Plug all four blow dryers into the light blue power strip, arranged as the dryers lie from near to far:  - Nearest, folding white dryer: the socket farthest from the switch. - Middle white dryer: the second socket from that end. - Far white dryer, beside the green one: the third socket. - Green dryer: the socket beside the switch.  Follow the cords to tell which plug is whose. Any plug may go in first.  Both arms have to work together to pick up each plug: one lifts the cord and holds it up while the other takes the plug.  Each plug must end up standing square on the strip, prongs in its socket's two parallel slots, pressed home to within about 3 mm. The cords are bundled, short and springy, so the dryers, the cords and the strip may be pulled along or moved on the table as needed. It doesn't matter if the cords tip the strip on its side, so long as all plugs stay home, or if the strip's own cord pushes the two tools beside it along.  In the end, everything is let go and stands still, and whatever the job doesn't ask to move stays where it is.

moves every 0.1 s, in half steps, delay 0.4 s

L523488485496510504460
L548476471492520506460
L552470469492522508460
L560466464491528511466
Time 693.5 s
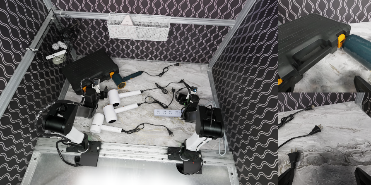C559 R586731386514544589597510480094 L434721395501534594599510495093

L562474462485530513475
L556476467487528513492
L562472464487530513500
L566476460485530515500
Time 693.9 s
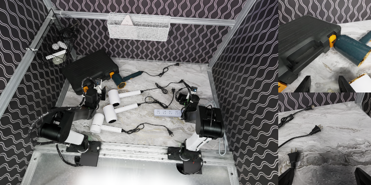C559 R586731386514544589597510480094 L440717391508536593599511487037

L564476460485530515500
L568476458487532515500
L567482454487534515500
L563488456487530513500
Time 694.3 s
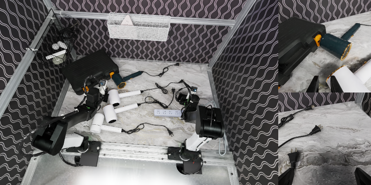C559 R586731386514544589597510480094 L449714385519542589595515472021

L565490454487532513500
L569488454487534513500
L564486460491530511500
L568486458491532511500
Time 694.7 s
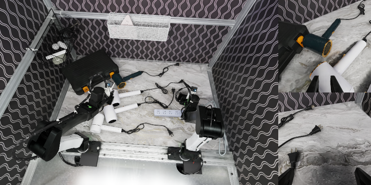C559 R586731386514544589597510480094 L460711378531550581588518456021

L569494456489534513500
L564496460489532513500
L566496458489532513500
L569496454487534513500
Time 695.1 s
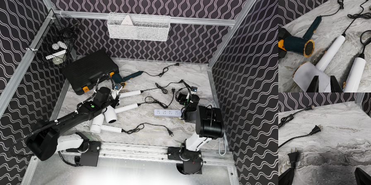C559 R586731386514544589597510480094 L471710371540557571578519441021

L566496458489532513500
L567496456489532513500
L567498454489534513500
L563496456489532511500
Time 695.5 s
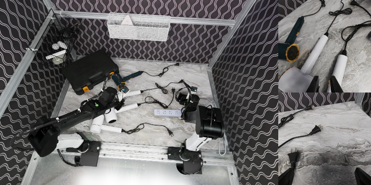C559 R586731386514544589597510480094 L481711364548564560566519427021

L565500456489532511500
L567506452487534513500
L563508454489532511500
L565518454489534511500
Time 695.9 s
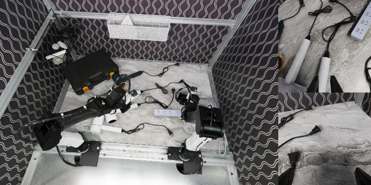C559 R586731386514544589597510480094 L492711357553571547552517416021

L563526454489534511500
L565530454489534511500
L567534452487534511500
L563532454489532509500
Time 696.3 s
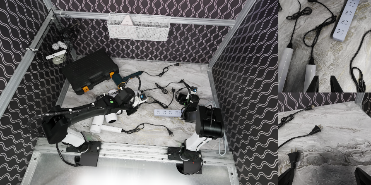C559 R586731386514544589597510480094 L502713351555577534537514408021

L560528458488530507500
L544520467492524504500
L536516472492522502500
L533512476494520502500
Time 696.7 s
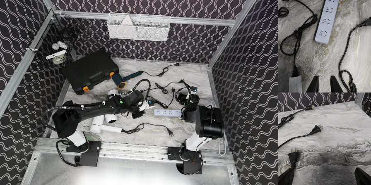C559 R586731386514544589597510480094 L512719344554582520521510403021

L533510476494518502500
L529510478496516502500
L525508478496514502500
L521506483496512502500
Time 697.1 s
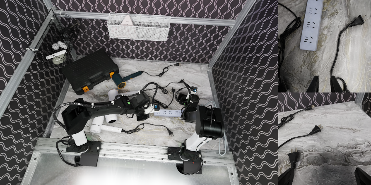C559 R586731386514544589597510480094 L518724340553584510511506401021

L521506485496512502500
L519506485496512502500
L519508483496512502500
L515504485496510502500
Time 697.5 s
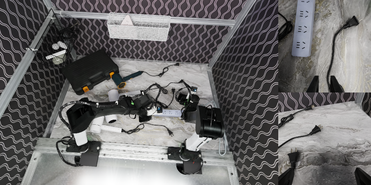C559 R586731386514544589597510480094 L521726337552585506505504400021

L511502487496508500500
L509498491498506500500
L508498494
L508498494
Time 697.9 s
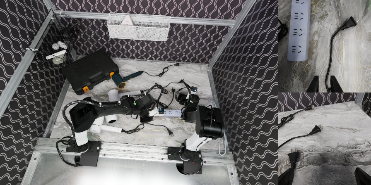C559 R586731386514544589597510480094 L523727336551586503501503400021

L508498494
L508498494
L508498494
L508498494
L504500496
hold
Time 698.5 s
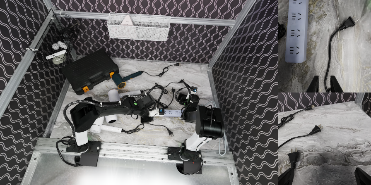C559 R586731386514544589597510480094 L524727335551586502500502400021

hold
hold
hold
L510524495
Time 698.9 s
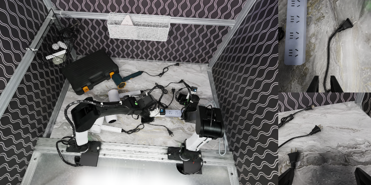C559 R586731386514544589597510480094 L524727335551586501499502400021

L519546491500502500500
L529562488500504500500
L531568490500504498500
L528558494
L524546499502500494500
L520536501502500494500
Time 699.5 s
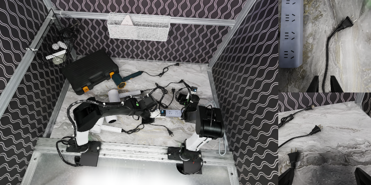C559 R586731386514544589597510480094 L526731334550587499497501400021

L514534499
L510536499
L508534498
L504528498
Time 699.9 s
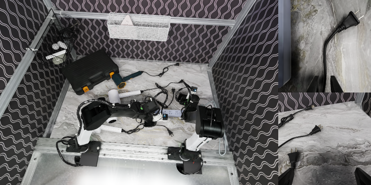C559 R586731386514544589597510480094 L530740332550587498494501400021

L500518498
L496512498
L496510498500498500480
L494512498500498500480
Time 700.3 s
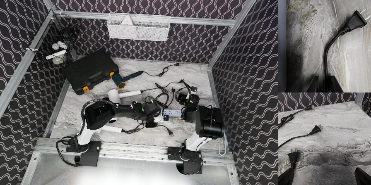C559 R586731386514544589597510480094 L532745332551586498494501400021

L492512496500498500494
L492512498
L492512498
L492510496
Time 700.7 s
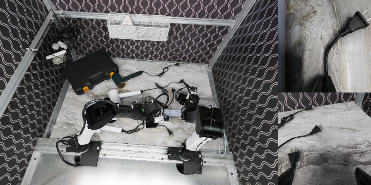C559 R586731386514544589597510480094 L533745333551586498494502400005

L492496498
L492482498
L492482498
L492482496
L492482498
L492482498
L492482498
L492482498
L492482498
L496482498
L498484500
L500492500
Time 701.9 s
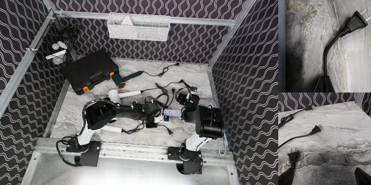C559 R586731386514544589597510480094 L532745333551586498494502400003

L500496500
hold
hold
hold
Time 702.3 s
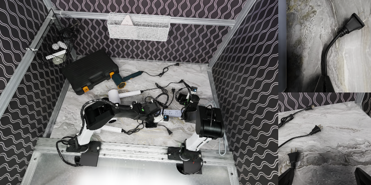C559 R586731386514544589597510480094 L532743332551586498494501400003

R494494492492506506460 L500478506510492497498
R487490485485512515460 L501458512518486495498
R483480481481518521468 L499444516528480492498
R479474483479522523488 L499440524533476490498
R481482477474524526494 L498446532539472490498
R482494469468526526500 L500450540543468487498
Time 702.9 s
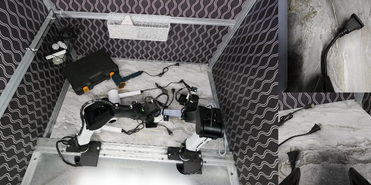C559 R586732385514546587597511478065 L532742332551586500495503400004

R482498461464528528500 L503448544547466485498
R479496459464530528500 L505444548549464483498
R477492455464532530500 L507438550551462481498
R477490453462532530500 L507432552551462481498
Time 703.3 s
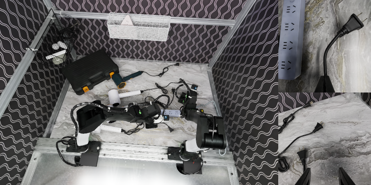C559 R582727383515554583593519470044 L531733332553583516503517402004

R477486451460534532500 L505428552553462479498
R475484449460534532500 L505424552553462477498
R473484446460534532500 L503422550553462477498
R470488442458532533500 L503418550553462475498
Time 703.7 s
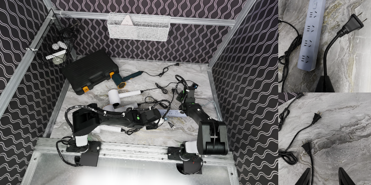C559 R578725380515569571586527456044 L531728335552576540516537408004

R468492442456532533500 L501414548553462475498
R466494442456530535500 L501414548555462475498
R462494440456530535500 L499416544555462477498
R462492438456530535500 L497420542555462477498
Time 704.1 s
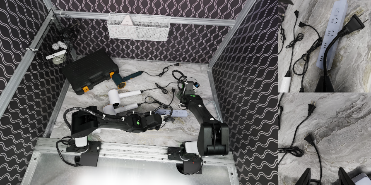C559 R573720375513581558573531440044 L531721340549562562529555422004

R460488440456528535500 L496446534555482513498
R460486442456528535500 L498472526557500549498
R460484442456528535500 L497494518557514579498
R460482440456530535500 L501502512556522595498
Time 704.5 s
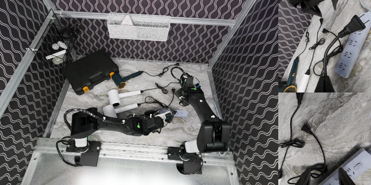C559 R569717370506591542558531425044 L532710345544541580544568441004

R460480440454530535500 L500514508541516574497
R460478440454530535500 L498526506527510550498
R462478440454530535500 L500526506530512558498
R462476440454530537500 L500524506539518576498
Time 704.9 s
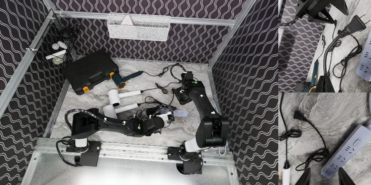C559 R563714365494596526543526413044 L531704348539528588526588460004

R462476440456528535500 L500520506546524593498
R460478442456528535500 L500516506550528603498
R459490446462524530500 L500514506539520578497
R461500452465520524500 L500514506527512548497
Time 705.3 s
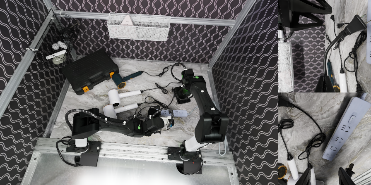C559 R558710361480597512527517405044 L530705348540528588493596473004

R468504462473514518500 L500514506516504525497
R476514465477510511500 L500516506511500513498
R480520467480506507500 L502512506508498506498
R482520471482504505500 L502512506506496504498
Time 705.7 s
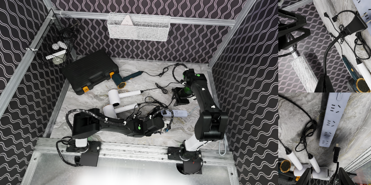C559 R553708356467594501513506401044 L529705348541528587452588494004

R483518477486502505500 L502514506506496502498
R485514481488502505500 L502514506504496500498
R485516481488502503500 L502514506504496500498
R485518479490500503500 L502514506504494500498
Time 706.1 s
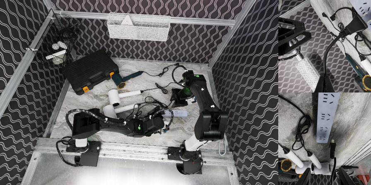C559 R550709354462592497508500400044 L529705348541528587445584499003

R487514481490500503500 L502514506504494500498
R491508481490500503500 L502514506504494500498
R493502484490500503500 L502514506504494500498
R493502482490500501500 L502514506504494500498
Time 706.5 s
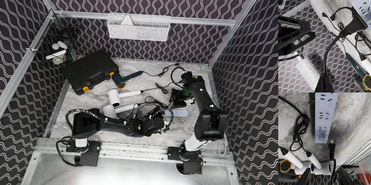C559 R548711353460592497507499400044 L529705348541528587445584499003

R495502482490500501500 L502510504504496500498
R495502482490500501500 L502500504
R495502482490500501500 L500492502
R495502482490500501500 L500494502
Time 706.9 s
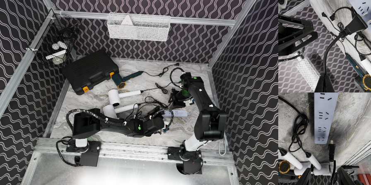C559 R548713353460592496507499400044 L529706349540528587444583499003

R495502482490500501500 L500496502
R495502482490500501500 L500496502
R495502482490500501500
R495502482490500501500
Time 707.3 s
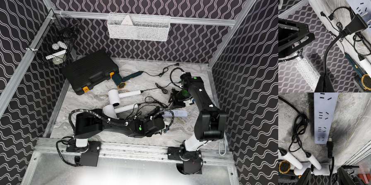C559 R548713353460592496507499400044 L529707349539527588444583499003

R497502484492500500500
R497502486494500500500
R499500488
R499500488
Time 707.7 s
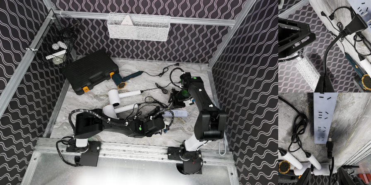C559 R548713353460592496507498400044 L529707349539527588445583499003

R499500490
R499500490
R499500490
R499500490
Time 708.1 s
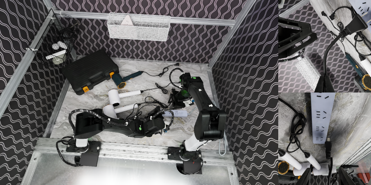C559 R547713352460592495507497400044 L530707349539526588445583500003

R499500490
R499500490
R500500492
R500500494
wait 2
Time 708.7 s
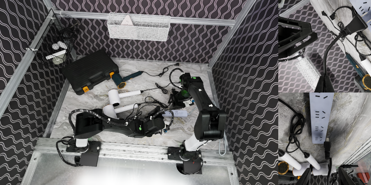C559 R547713352460592494507496400044 L530707349539526588445583500003

hold
R488514495498500502500
R476528493496500504500
R468540494498500506500
R464542504500502506500
R467542510504504506491
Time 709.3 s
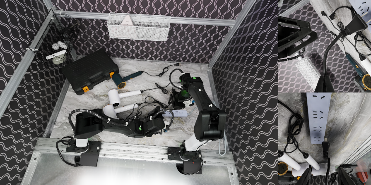C559 R547713351460591493507495400044 L530707349539526588445583500003

R471538514504504506491
R481526517506504504495
R483524519506504504500
R485522517508504502500
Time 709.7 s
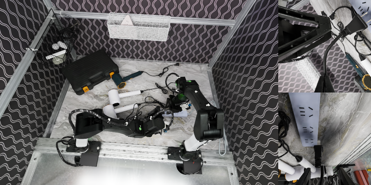C559 R543719347458590488508490401041 L530707349539526588445583500003

R485526513506502502500
R491518515
R491514517506502502500
R491516515
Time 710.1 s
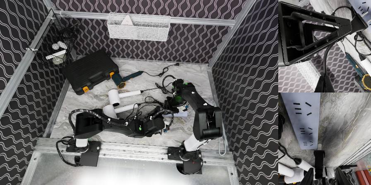C559 R539723347457589488507490401035 L530707349539526588445583500003

R489518511
R489520509
R491516513
R495512512
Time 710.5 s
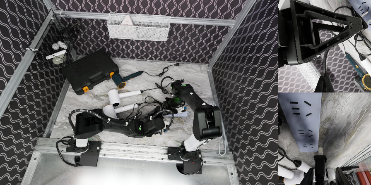C559 R538726347457590489506491401035 L530707349539526588445583500003

R497506514
R497504512504500502466
R497504510504500502466
R497504510502500500485
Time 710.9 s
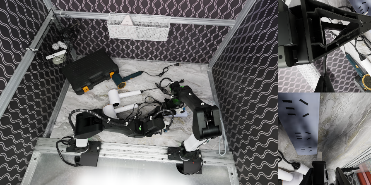C559 R537728346457590489506491401035 L530707349539526588445583500003

R498504508502500500487
R498504508502500500488
R499504510502500500488
R499504510
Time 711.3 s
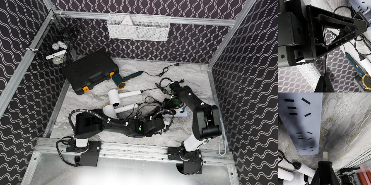C559 R537728347456589490506491401014 L529707349539526588444583500003

R499504510
R501504510 L502496500
R501504510 L502498500
R501502510 L504496500
R501502510 L504496500
R501502510 L504496500
R501502510 L504496500
R501502510 L504496500
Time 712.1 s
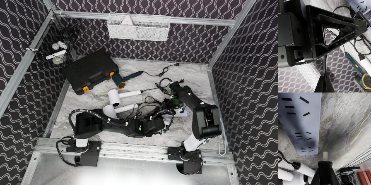C559 R536729347456589489506491401014 L529707349539526588444583500004

R501502510 L504496500
R501502510 L502496500
R501502510 L504496500
R503502510 L504496500
R503500510 L504496500
R503500510 L504496500
R502500508 L504494500
R503500510 L504494500500500496524
R502500508 L504494500500500496524
R502498508 L504496500500500496517
R500494506
R500494504
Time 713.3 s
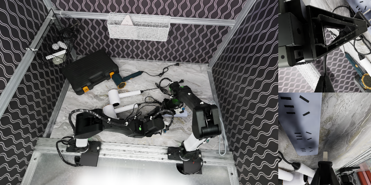C559 R536729347456589489506490401014 L529707349539527588444583500006

R500494504
R500494504 L489492477
R500494502 L477484453498498498500
R500494502 L463478446492496494500
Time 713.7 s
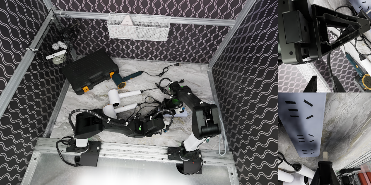C559 R536730347457589489506491401014 L529707349539526588445583500026

R500494502 L447476453487492491500
R500494502 L433484484479484487500
R500494502 L428496502473480486500
R489484521508504502490 L427506516467478482500
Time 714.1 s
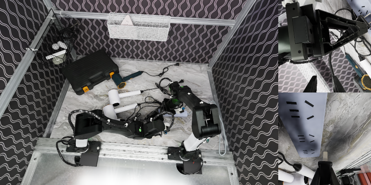C559 R536730348457590489506491401014 L530706345541526588447585500026

R480472539514510503490 L427510522463478480500
R477474549518512503490 L427508524458478476500
R475480552518512503490 L431508520456480475500
R482498539514510501490 L433508516456480475500
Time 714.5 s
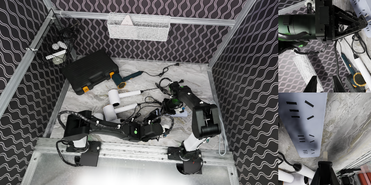C559 R536730348457590490506491401014 L524700341540529587458590489026

R486512533512508501490 L435508516454480475500
R489512523508504502490 L437512514454482475500
R495512512 L437514514454482473500
R496512504 L439518512454482473500
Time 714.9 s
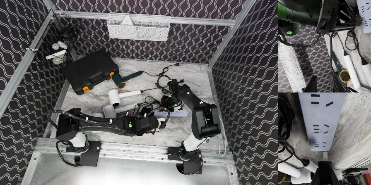C559 R534728353456590497502497400014 L516697345536538585475592469026

R498510500 L438526510454482473500
R498508498 L438540506452484475500
R498508496 L438546504452484475500
R498508496 L440546504452486475500
